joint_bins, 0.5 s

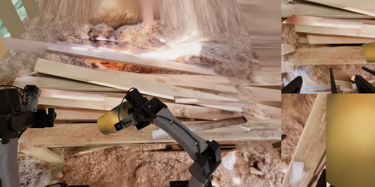R joints 41 106 99 -66 -3 -77, 305 -22 172, 18 23 -96, 86 43 27, 8. L joints 12 76 99 -83 7 11, 279 341 315, 49 -1 -87, -2 -100 0, 92. Camera 8 5 979, 48 -7 -88, -4 -100 6

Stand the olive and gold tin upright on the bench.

151 148 168 107 176 95 0 128 128 128 128 128 128 255
